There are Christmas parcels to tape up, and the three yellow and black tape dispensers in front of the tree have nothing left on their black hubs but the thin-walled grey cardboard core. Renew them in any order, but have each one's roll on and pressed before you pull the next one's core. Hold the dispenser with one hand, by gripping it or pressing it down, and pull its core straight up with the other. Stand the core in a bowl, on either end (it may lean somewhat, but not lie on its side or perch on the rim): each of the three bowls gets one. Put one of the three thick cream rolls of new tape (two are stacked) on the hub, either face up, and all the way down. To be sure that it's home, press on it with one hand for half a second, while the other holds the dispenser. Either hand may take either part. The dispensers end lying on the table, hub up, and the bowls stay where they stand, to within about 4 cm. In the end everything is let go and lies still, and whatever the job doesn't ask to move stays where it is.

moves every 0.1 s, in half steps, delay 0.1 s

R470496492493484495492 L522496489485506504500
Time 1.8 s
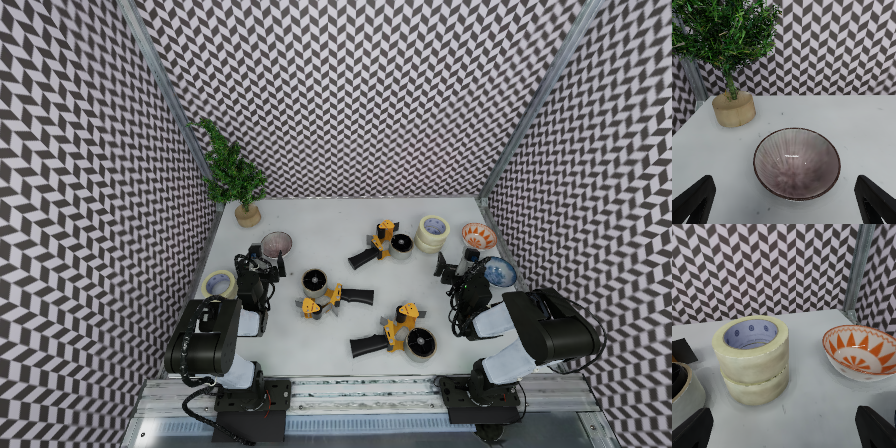C551 R598693369513514598599501487095 L445687377498512599600502502096

R441494482487468490492 L545490479471512509500
R398490468479444481485 L573484463452522514500
R372496458471428475489 L585490455434526521500
R355520451460418471490 L589528441414526528500
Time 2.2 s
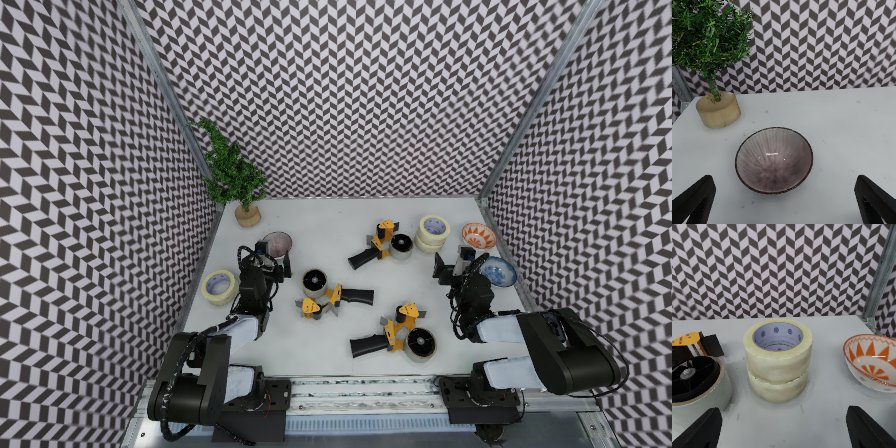C551 R588687365494517598600496507078 L456678374509522597599505490096

R348534449453414466495 L588568424400526534500
R347544445452412464500 L582592411393526537500
R348546436452410464500 L576590403397526539500
R353546433455410465500 L565582409406524537500
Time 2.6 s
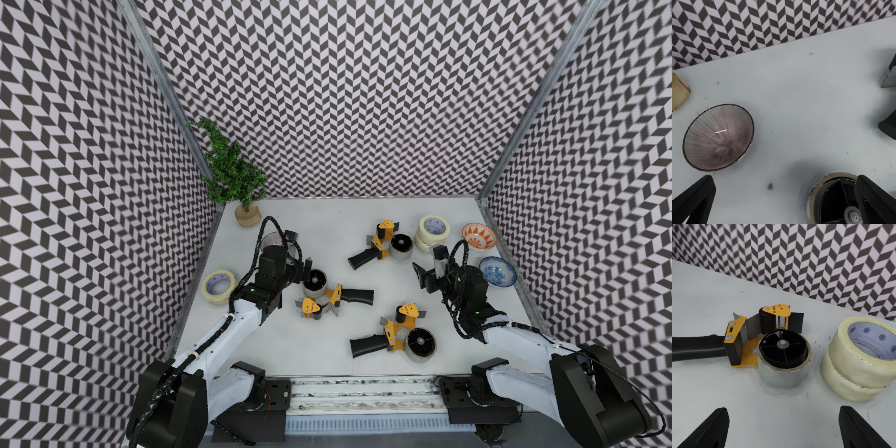C551 R567688360458537583586487549074 L475683366520561576594510468096

R354540431458410468500 L555570413416520534500
R356544427459410466500 L534554428435512525500
R359544425460410468500 L521538441451508520500
R370542426463414471500 L505520459469502513500
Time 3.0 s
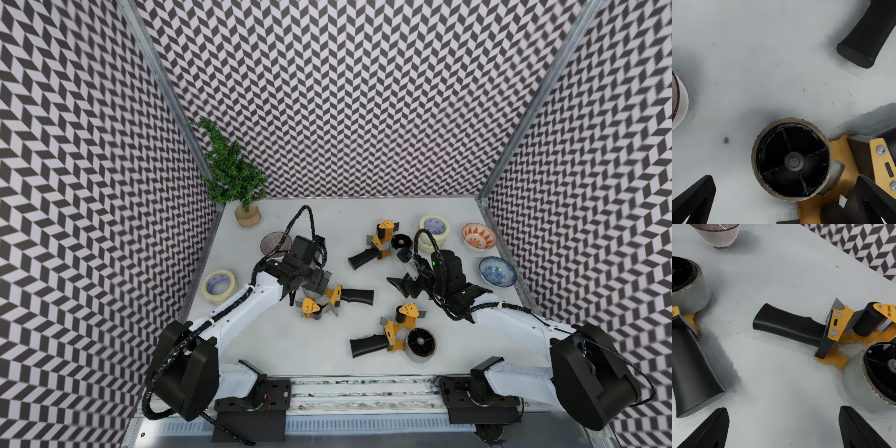C551 R545691354436559549554488584074 L484692356516586548588509454096

R383540428465420474500 L501508476481500505500
R415532435472436479500 L498500488491498502500
R437524443476448484500 L501496494
R470514457484468490500 L502494499
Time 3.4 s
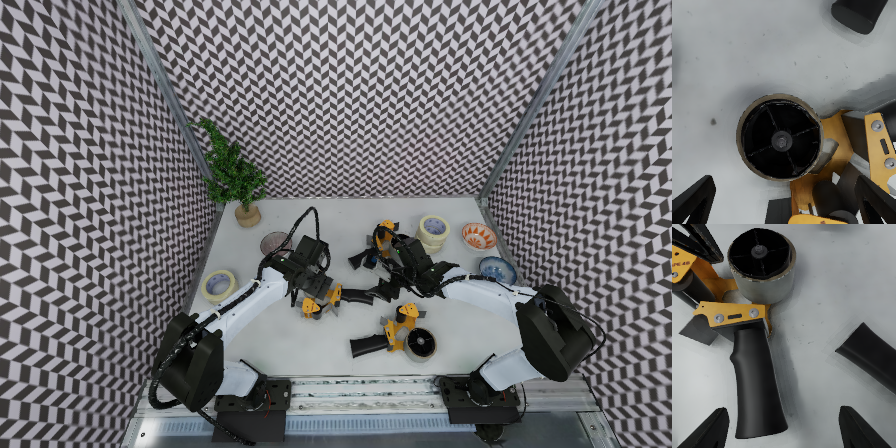C551 R529695349432571518522496598074 L484694353514590542587509452096

R486506470491480495500 L502492499
R496502477493488498500 L503492500
R496500483494492499500 L503496500
R493498485496492501500
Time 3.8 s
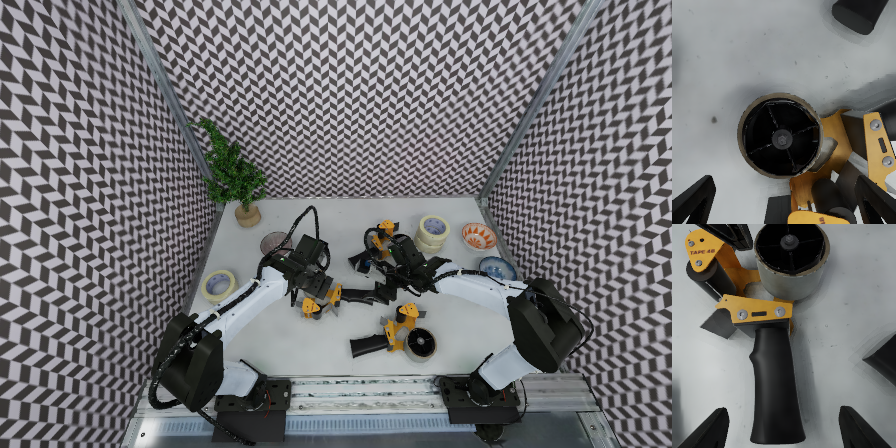C551 R528697347433573512516499599074 L484693353514590542588508453096

R493496488496494501500
R494496489496494501500
R495496494
R497498497
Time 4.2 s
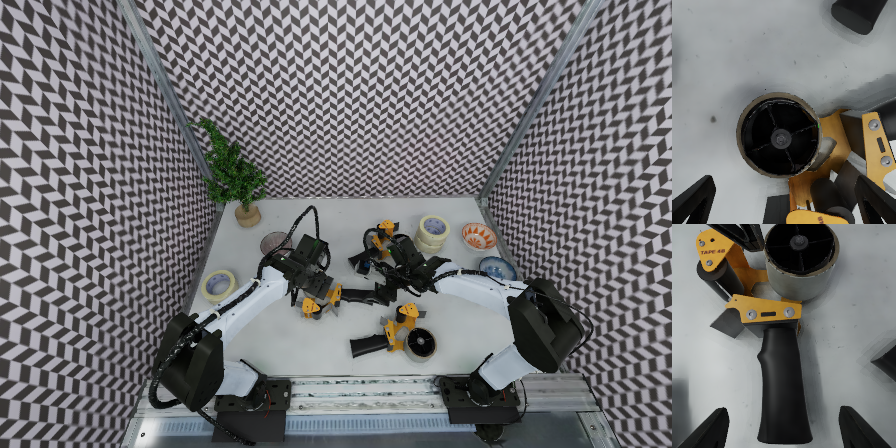C551 R528696346433573509514500599074 L484693353514590542588508453096

hold
hold
hold
hold
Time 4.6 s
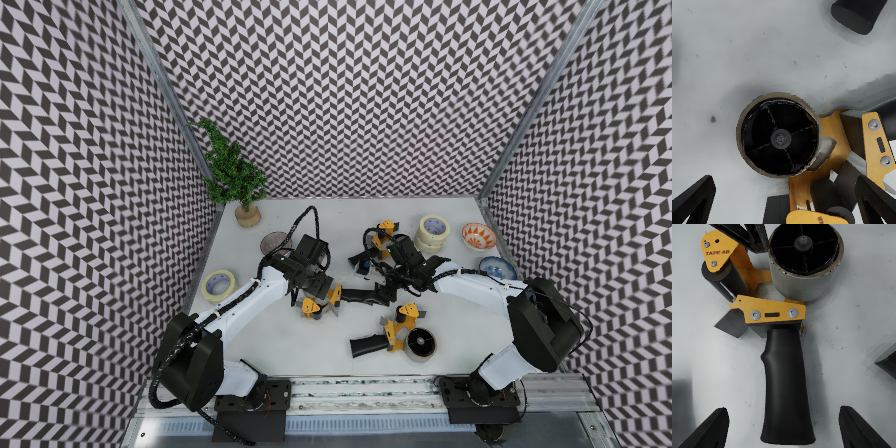C551 R528696345433574508513501599074 L484693353514590542588508453096

hold
R487522503 L494506505
R473544505 L488512510
R468570508501500502495 L488520510
R472584510501504502495 L491526510
R483574511504506502494 L492530506
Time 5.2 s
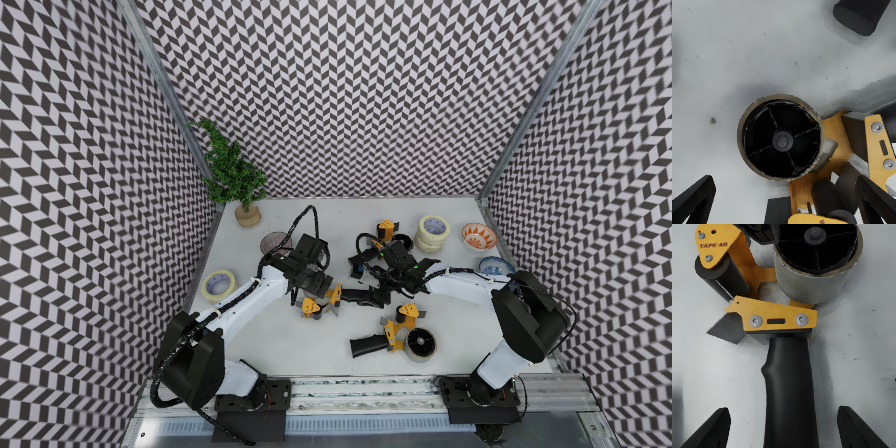C551 R523705345433574505510503599070 L484694354514590542588508454096

R489558512504508502500 L493534504
R494530515507508502500 L491534502
R499512514507508502500 L491532502
R505508509506508501500 L490532503
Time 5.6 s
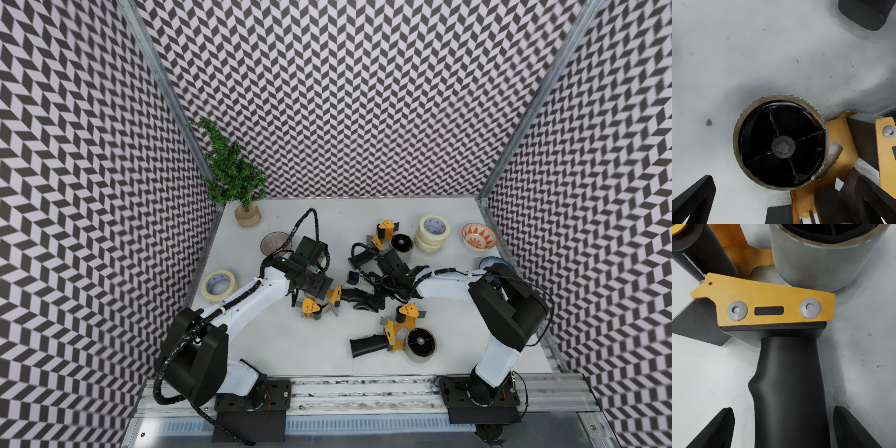C551 R521711346432573506510502599067 L484698354514590541588508453096

R507510505502506499500 L491532505
R510512502500506497500 L492544509
R510512502500506497500 L495556512
R510512502500506497495 L501558526
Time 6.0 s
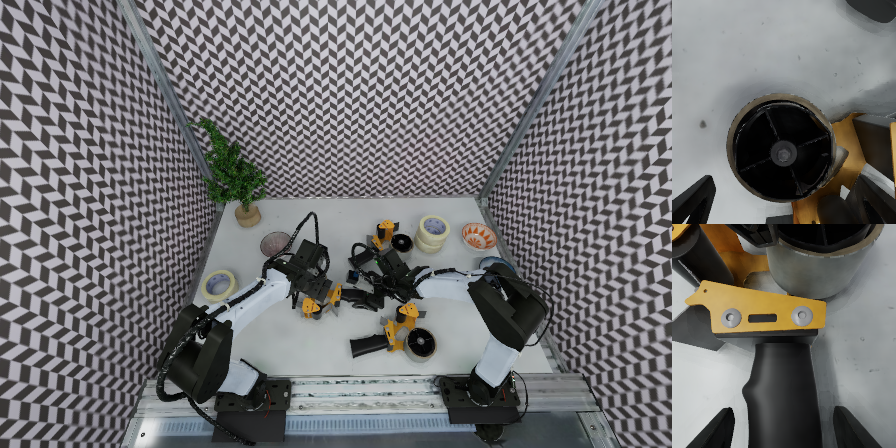C551 R521712346431572507511501599067 L483703355514590541588508453096

R508508501500504497495 L508550538
R504502502500502500494 L509528539
R501498502500502500494 L509510536506500498500
R501498502500500500494 L506492529507500496500
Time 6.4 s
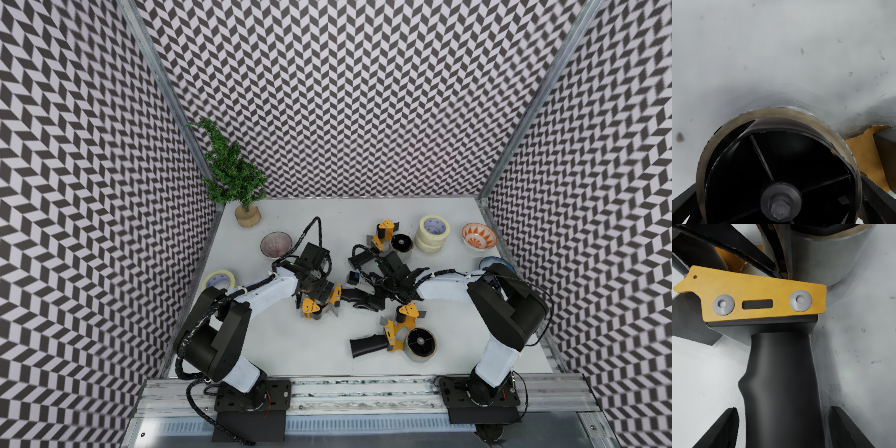C551 R521713346432573508513501599059 L484711357512592538588508453096

R501498502500500500494 L505488525509500498500
R500498500500500500494 L500492516506500498495
R500498500500500500494 L496496511504500499495
R500498500500500500494 L498496510504500499494
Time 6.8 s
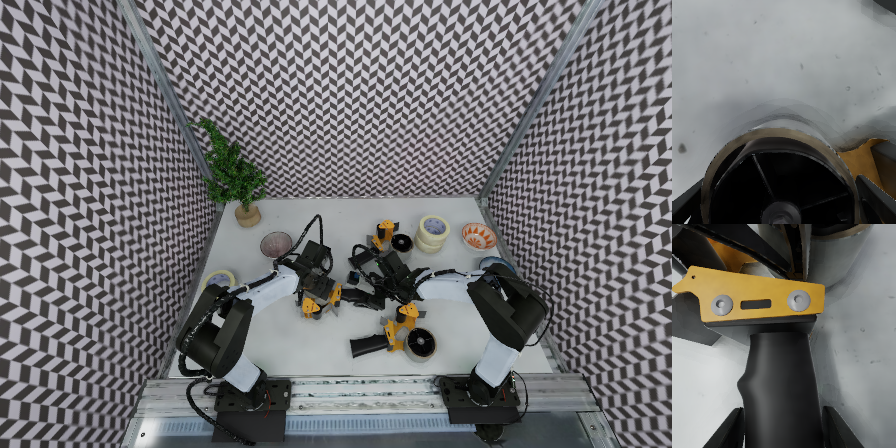C551 R522713346432573508513501599050 L485710360513591540588508454092

R500498500500500500494 L499498508504502499494
R500498500500500500494 L498498507504502499494
R500498500500500500494 L499498506503502500494
R500498500500500500495 L501498504502502499495
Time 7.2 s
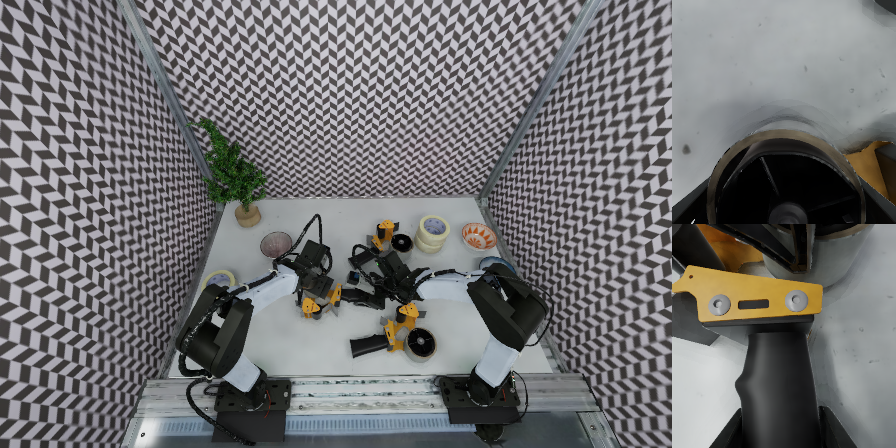C551 R522713347433573509513500599046 L485710360513590541588508453087

R500498500500500500495 L501498504502500499495
R500498500500500500507 L503488497502500499507
L505480491
L507448489
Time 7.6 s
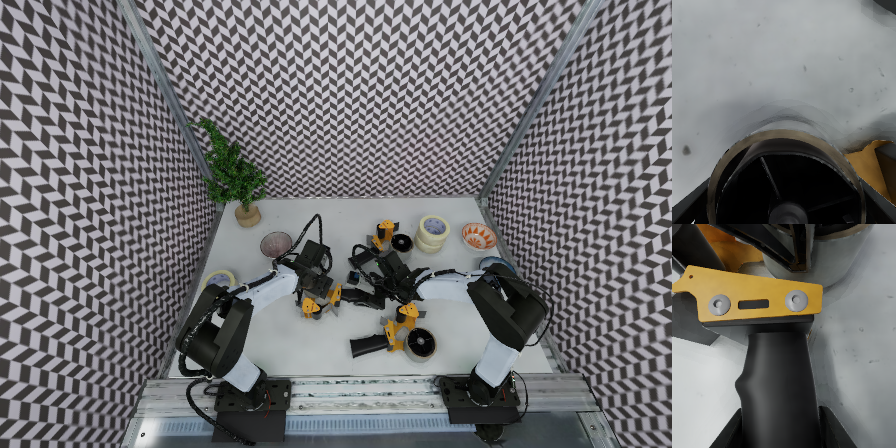C551 R522713347433573509513500599046 L485710360513590541588508453087

L505416488
L507384486
L506370482
L480376501497494500500
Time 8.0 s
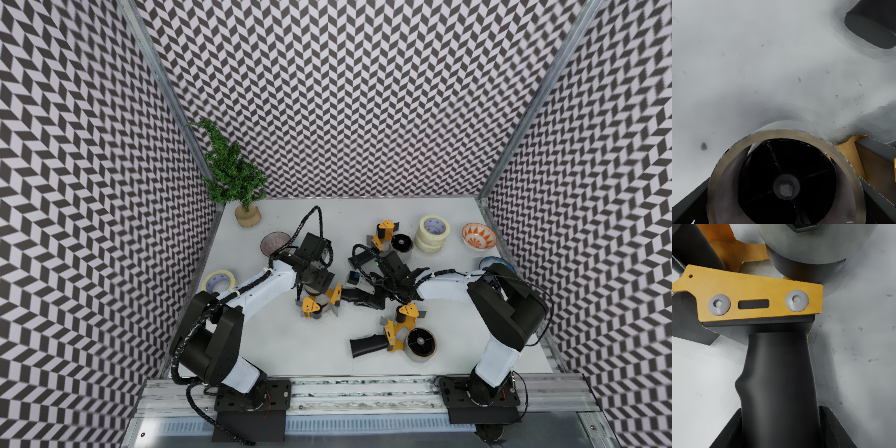C551 R522713347433574509514500599046 L486699361515590542587508452087

L454384520494490499500
R497498497 L409438547488486502500
L380488569481486503500
L373540582477488504500
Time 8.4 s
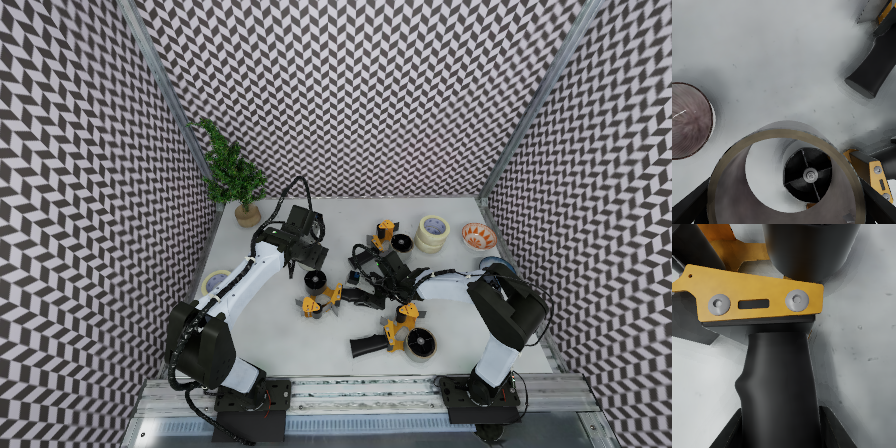C551 R522713347433574509514501599046 L479679371515586549591507459087

L381558589477492501500
L400556583483496496500
L411544584489498493500
L439534564492500494500
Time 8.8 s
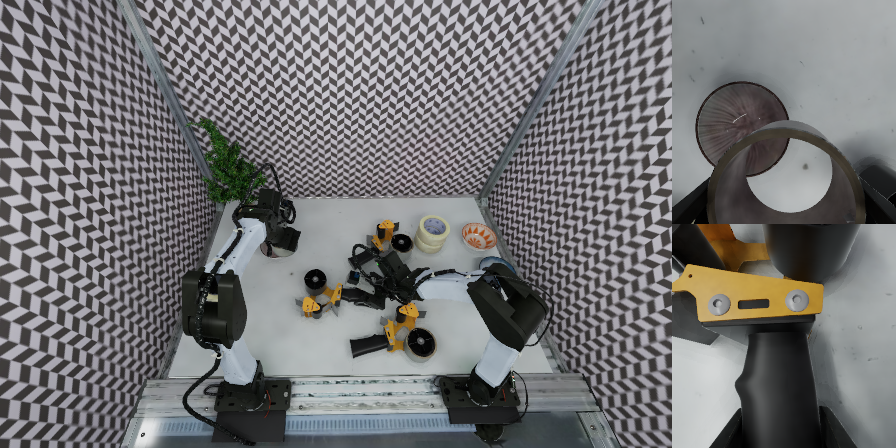C551 R522713347433574509514501599046 L457688388510590542595504469087

L462528548495502494500
L488516520496504495500
L501504504
L509498498
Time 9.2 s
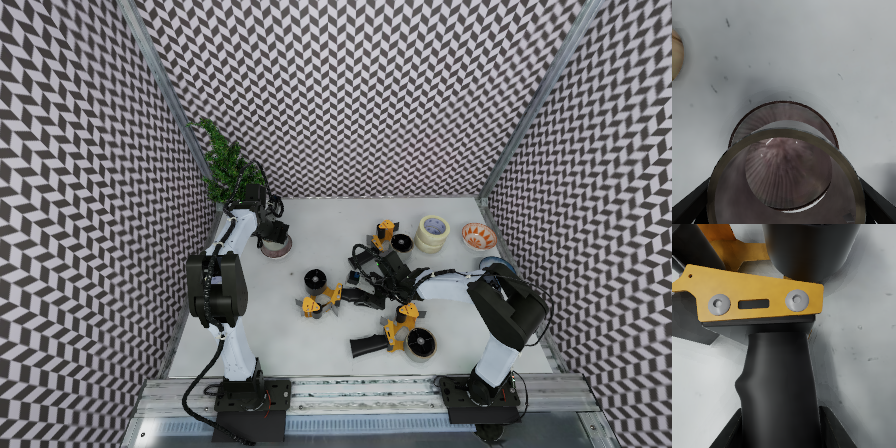C551 R522713347433574509514501599046 L449693396511591540595501470087

L509496498
L507498496
L507498496
L506500495
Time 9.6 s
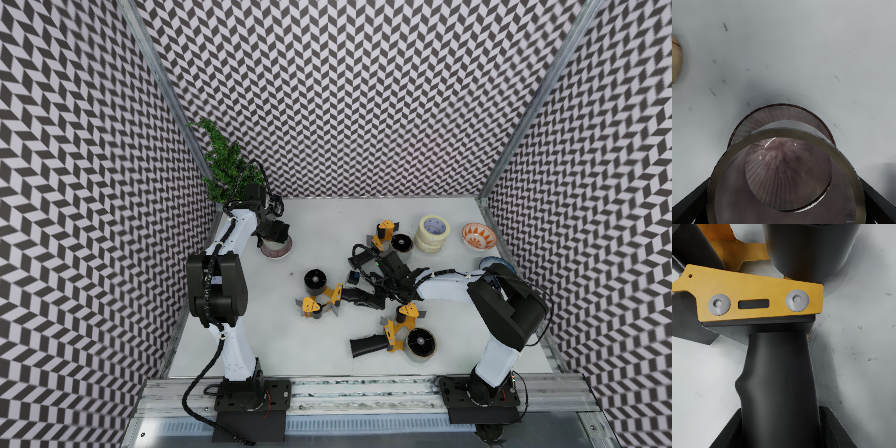C551 R522713347433574509514501599046 L449692397512590541595501470087

L505502493
L502504493
L501506492
L501506494
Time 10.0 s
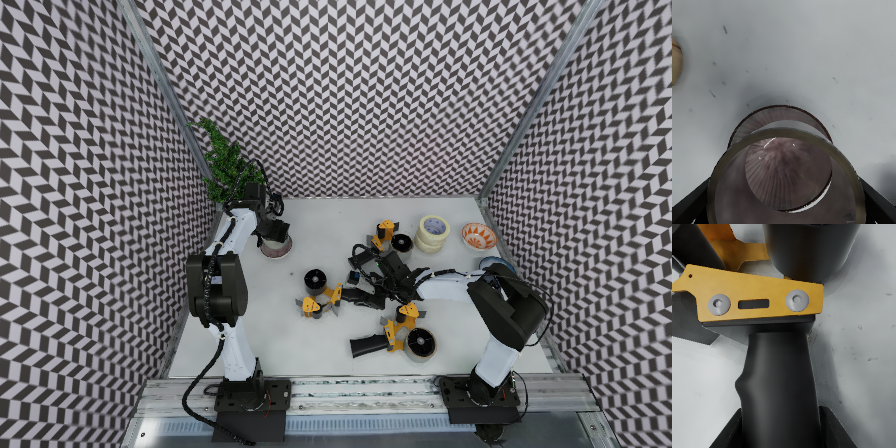C551 R522713347433574509514500599046 L450692397513591540595500469087

L502504496
hold
hold
hold
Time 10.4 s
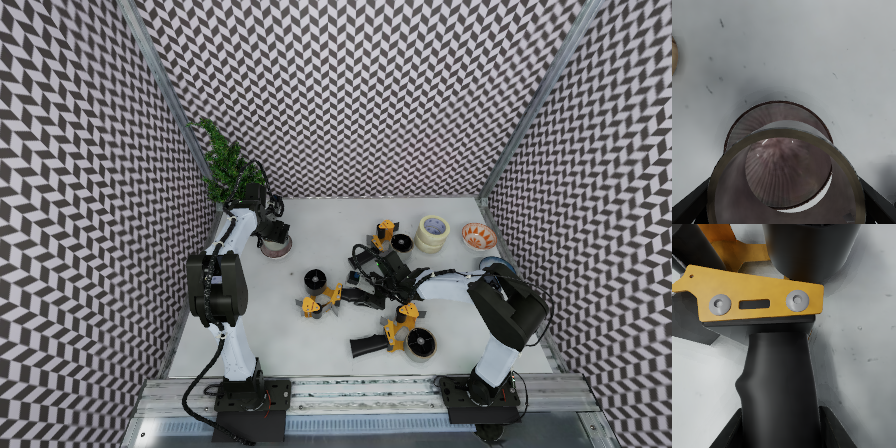C551 R522713347433574509514500599046 L450693396513591539595500469087

hold
L494526505
L488552510
L489570509
L494580505
L494554505
L494524508
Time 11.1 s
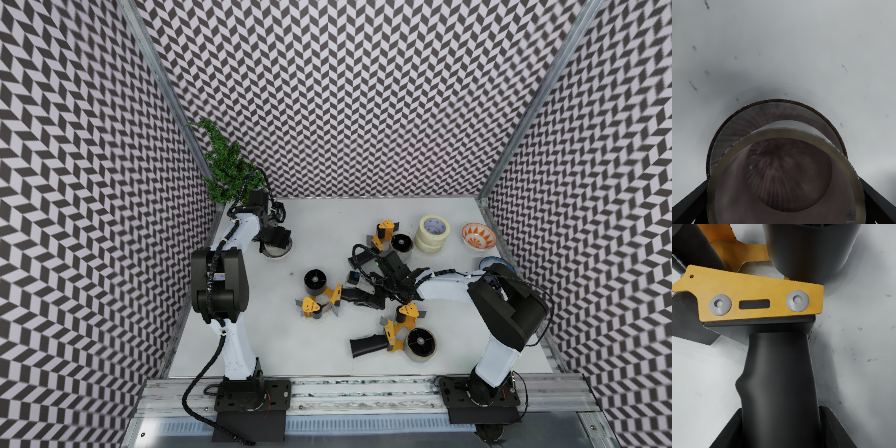C551 R522713347433574509514500599046 L450702396513592537595499469087

L495506509
L495506504
L497508500501500502514
L496508498501500502509
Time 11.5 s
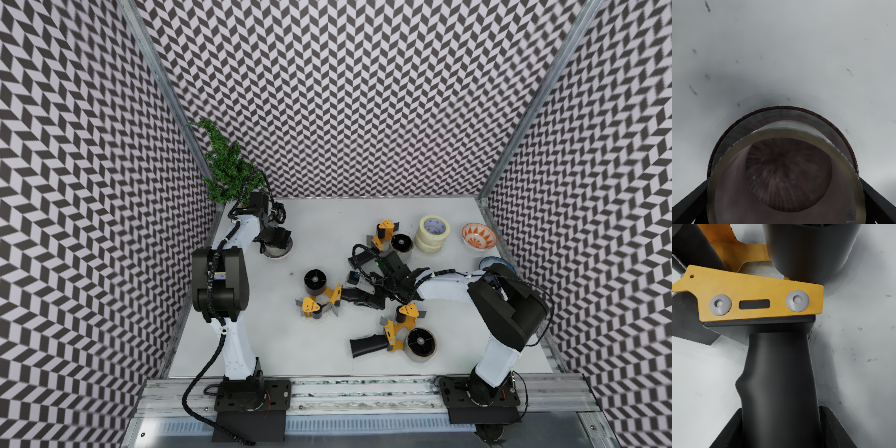C551 R522713347433573509514500599046 L449703397513591539595500469089

L496508498500500500506
L497506497
hold
hold
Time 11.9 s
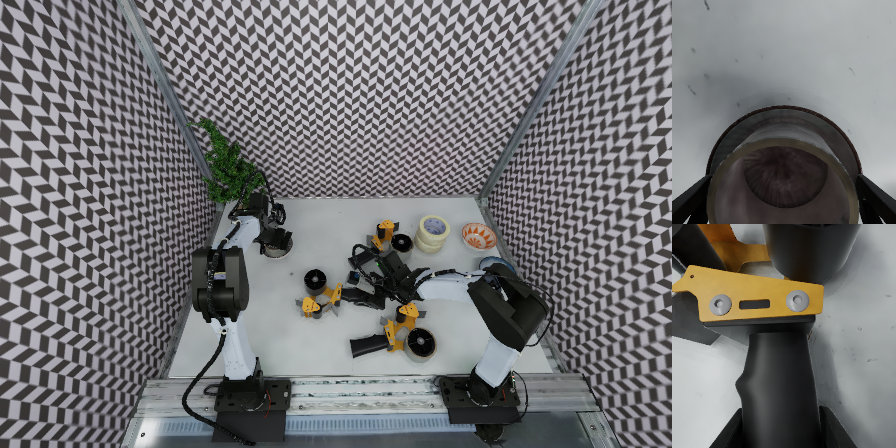C551 R522713347433573509514500599046 L449704397513591539595500469095

L500460497
L500420497
L479400465501490502500
L459396435504482502500
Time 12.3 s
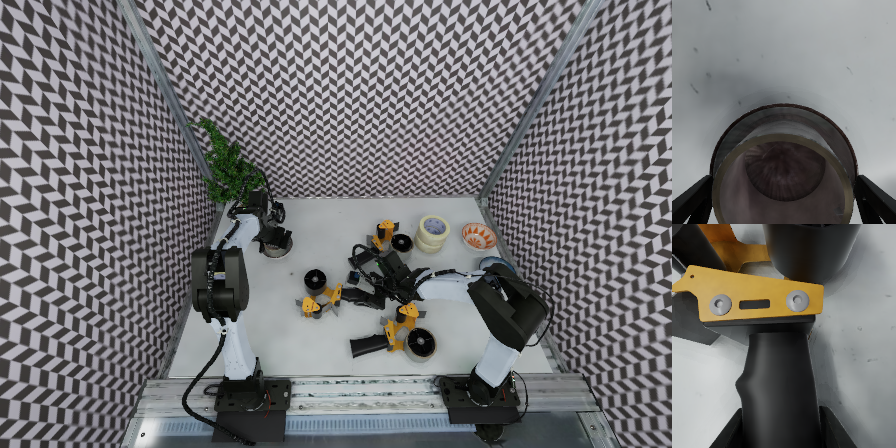C551 R522713347433573509514500599046 L449700397513591539595500469095

L427434384503466500495
L405470358503454500495
L387504355503444500494
L378510372508440501494
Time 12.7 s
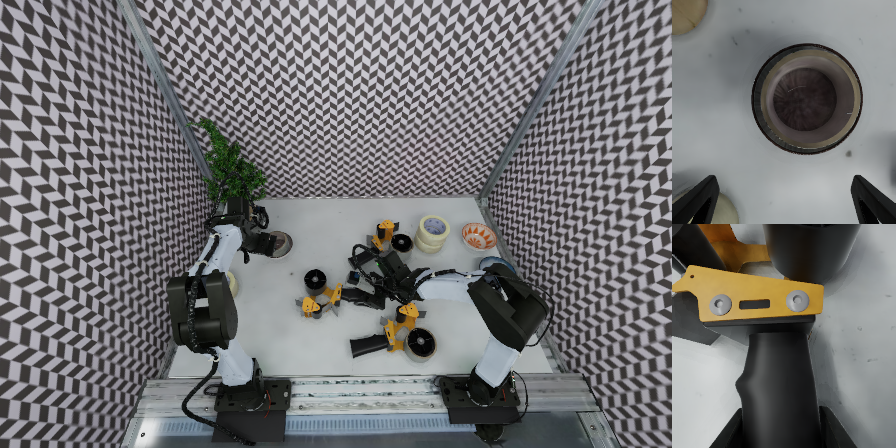C551 R522713347433573509514500599046 L438692379507591541599499484090

L365506397514436504494
L356504409518434506494
L353500433516436507494
L354502450516440507494
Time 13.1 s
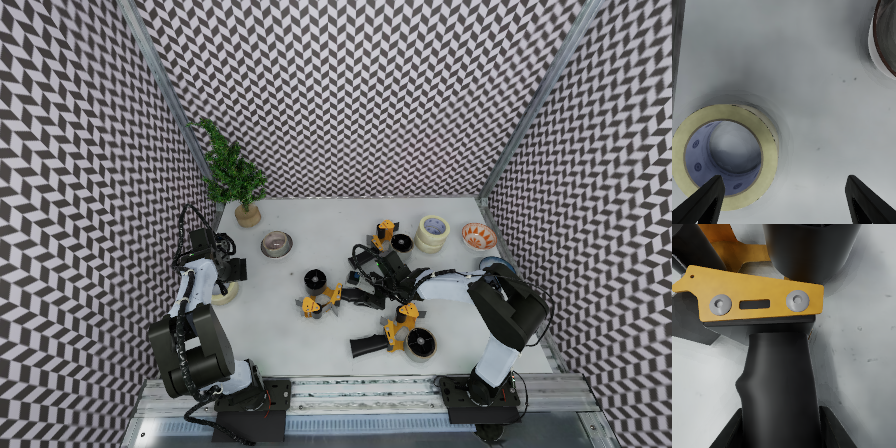C551 R522713347433573509514500599046 L412698357491590543597499522081

L381496476514454507494
L409498490511466507494
L450498500507482505494
L475496505503490503494
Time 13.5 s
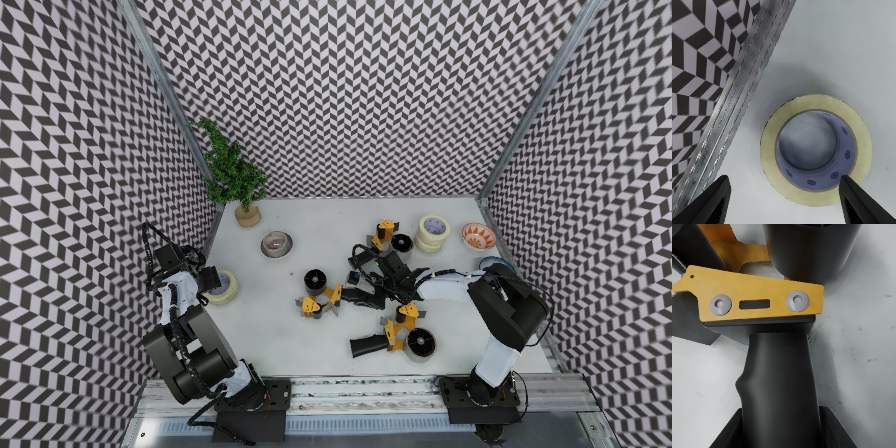C551 R522713347433573509514500599046 L396699353480588544591500541072

L487492506503494503494
L491492505503494503494
L491492505503494503494
L491492505503494503494
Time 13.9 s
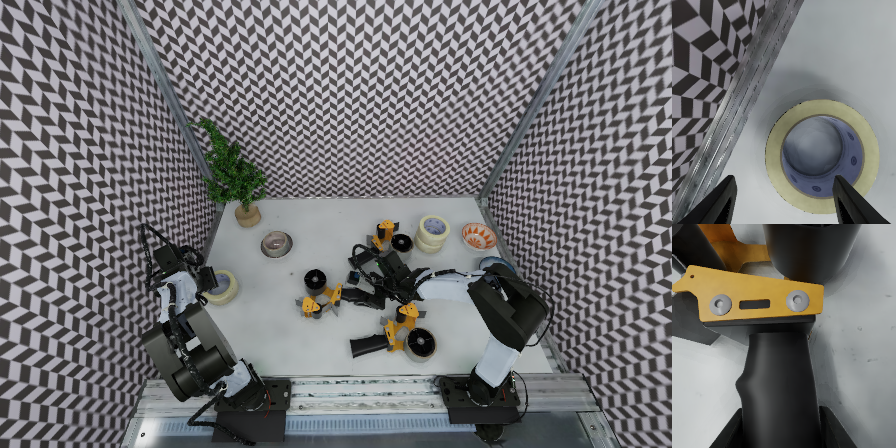C551 R522713347433573509514500599046 L395698354480587544591500542065

L493494504501496502494
L494494502501498502494
L495494504501498502494
L495494504501498502494
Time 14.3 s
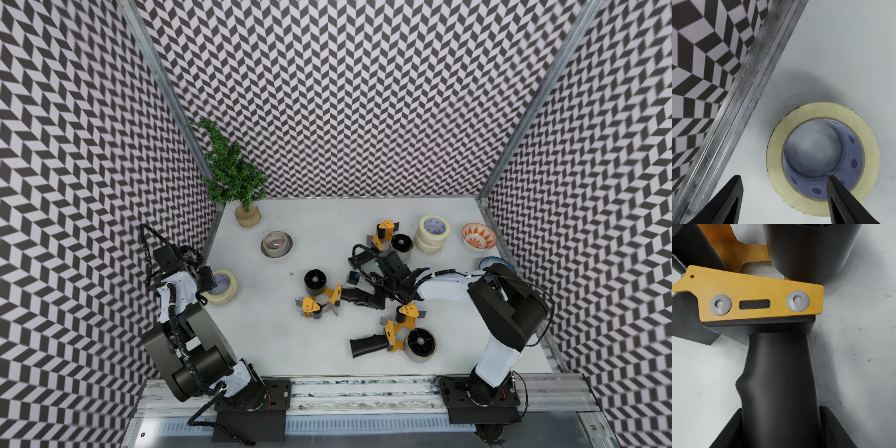C551 R522713347433573509514500599046 L395698354479587544590500543057

L497494503501500502494
L497494503501500502494
L500496503501502502495
hold
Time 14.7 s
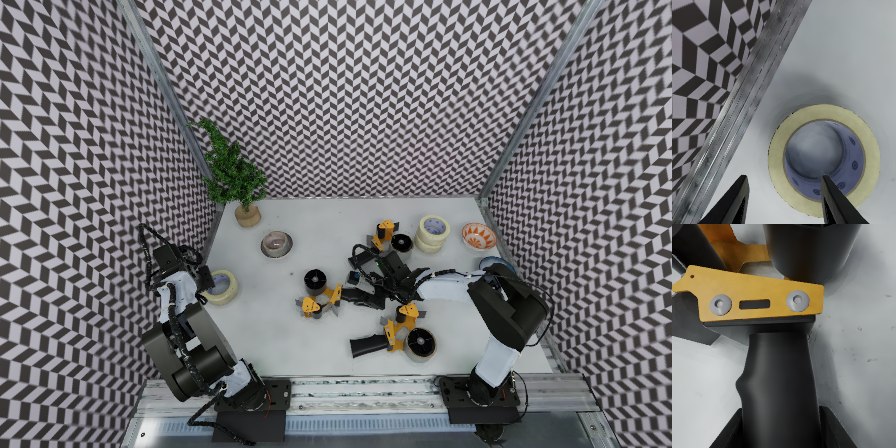C551 R522713347433573509514500599046 L394698354478587545590500544049

hold
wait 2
R500500500498500501490 L490516501
L480534501
L482560500
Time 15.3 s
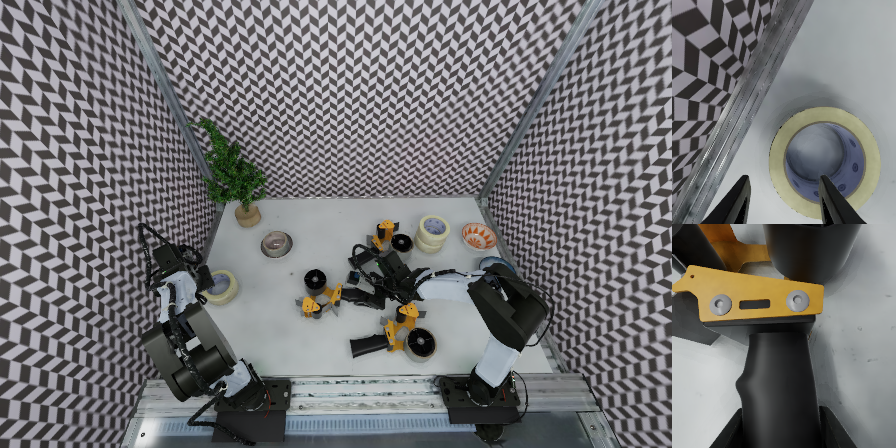C551 R522713347433573509514500599046 L393698354477586545590500544047

L490580498
L503578495
L505566496
L502538499
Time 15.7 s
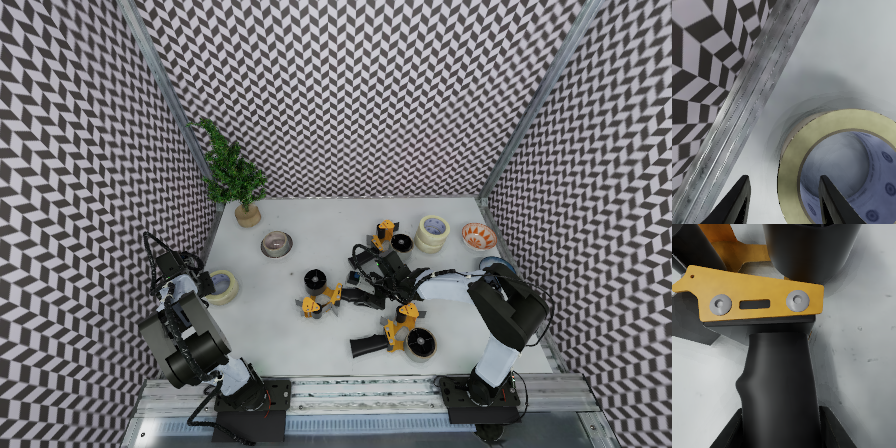C551 R522713347433573509514500599046 L391709354477587544589501545047

L502522499
L503514497
L508516494
L509518490
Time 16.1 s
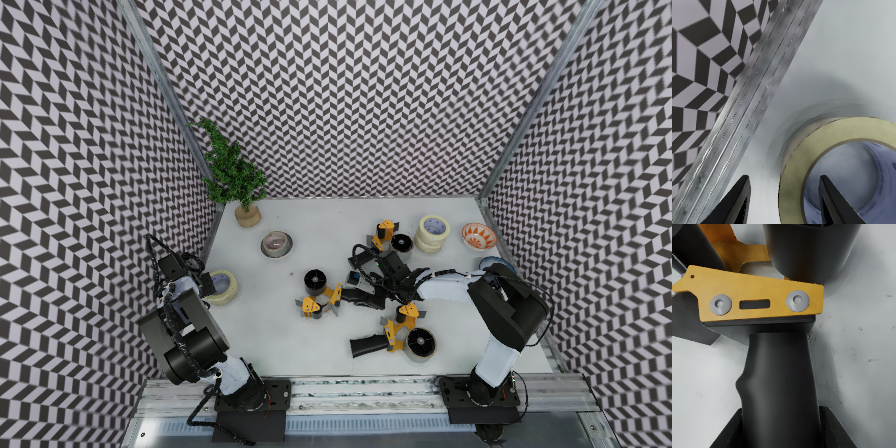C551 R522713346433573509514500599046 L390709355476586546590502545047

L509516490496500495500
L508512494496500495460
L506506498497500497460
L503504497499500498474
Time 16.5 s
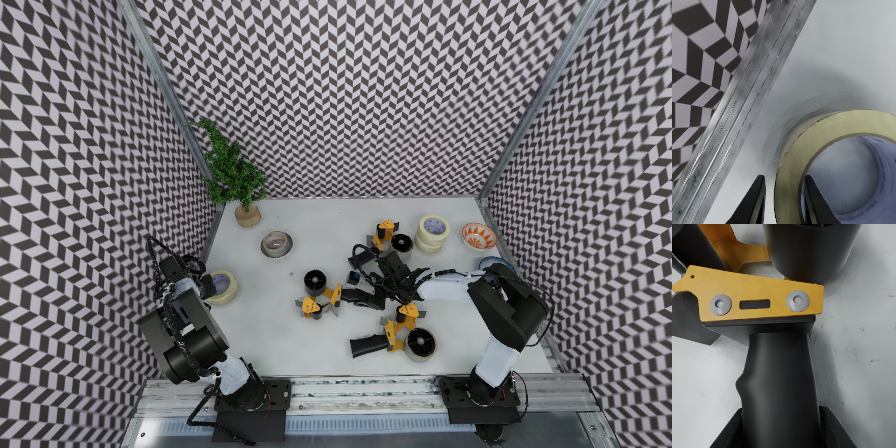C551 R522713346432573509513501599046 L391711355478586546590500544018

L502504496497500500483
L502504496497498500483
L502504496497498500483
L502476496
L502448496
L528414500497508500490
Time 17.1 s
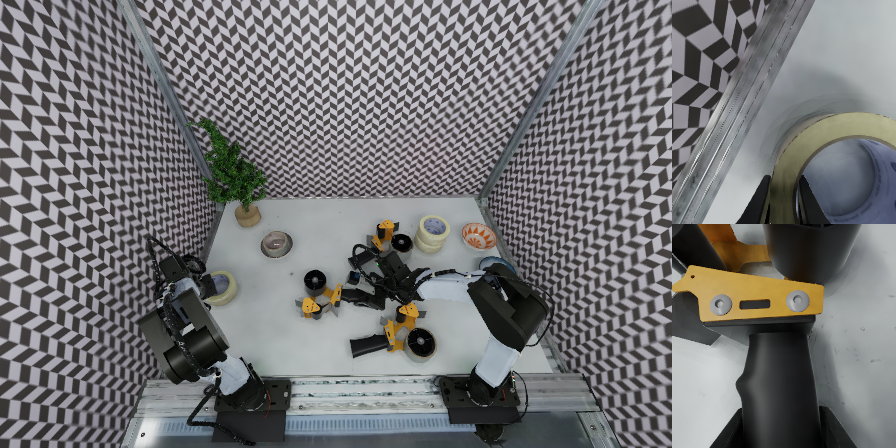C551 R522713346432573508513501599046 L392711354478587544590500544019

L552382509501516502490
L593374521508532506490
L629382530510544509490
L655408527508552506490
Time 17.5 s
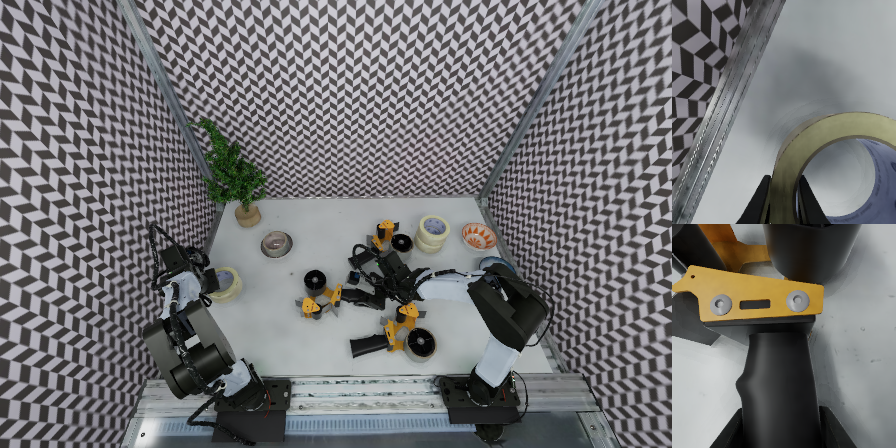C551 R522713346432573508513501599046 L404698355483588545595502532019

L660428520505554506490
L659436519505552506490
L656436521508550506490
L655434524511550507490
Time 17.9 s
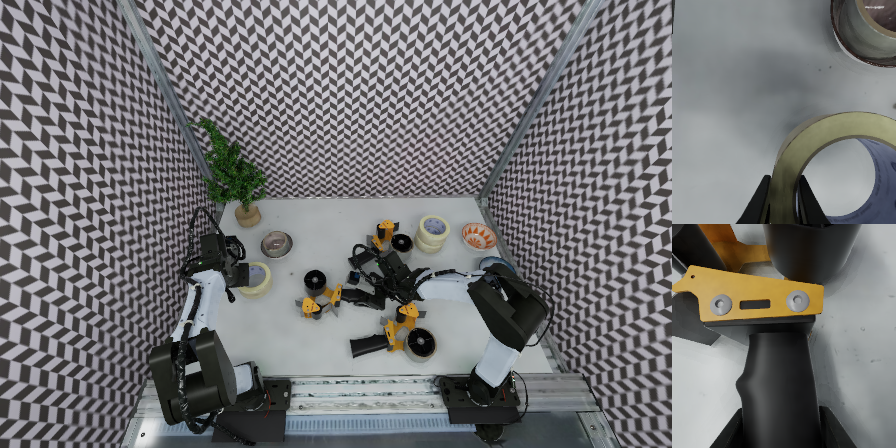C551 R522713346432573508513501599046 L433693357497589545600504498019

L654428528512546505490
L653426531517546504490
L653430534515544503490
L638460531511538501490
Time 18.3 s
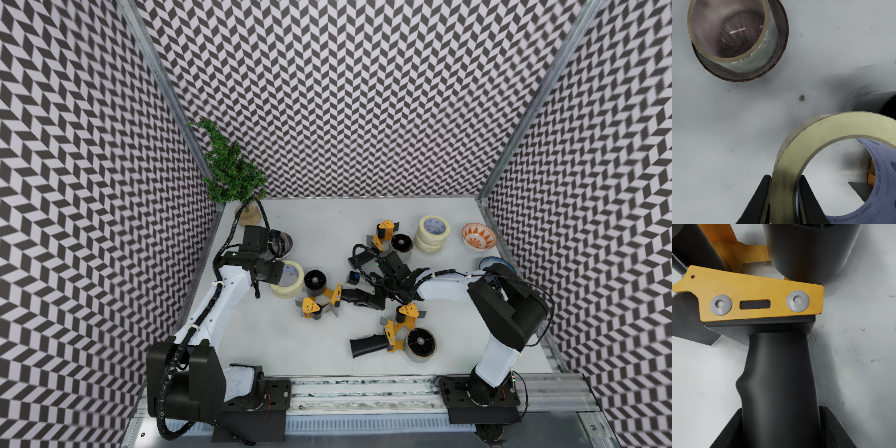C551 R522713346432573508513501599046 L460687359510588546594507466019

L622484531510534499490
L574504527512518498490
L540508532515506496490
L517492533519500495490
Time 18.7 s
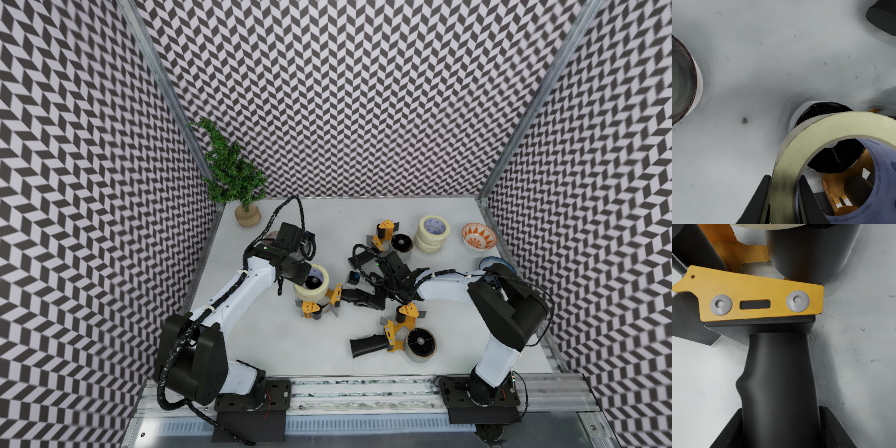C551 R522713346432573508513501599046 L475692360515590541587507451019

L509484529516498494490
L508480522513498494490
L508480519512498495490
L507480518512498495490
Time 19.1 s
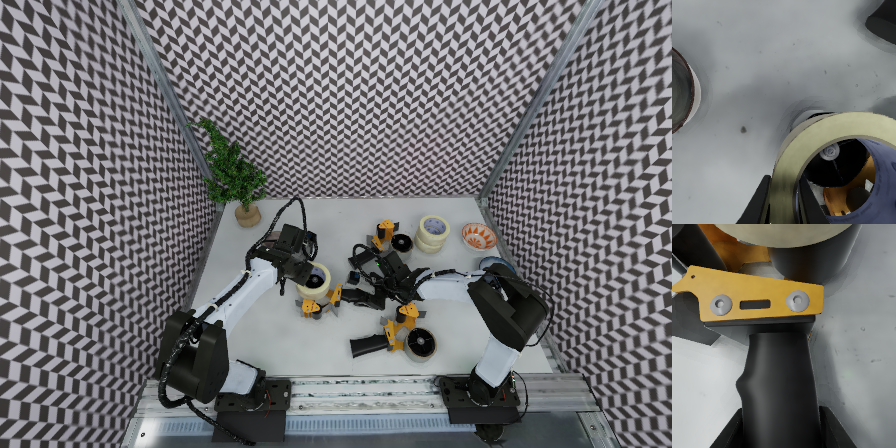C551 R522713346432573508513501599046 L476692361516589543587508451019

L507480518512498495490
L506480516509498495490
L505482512507498496490
L504486507506498498490
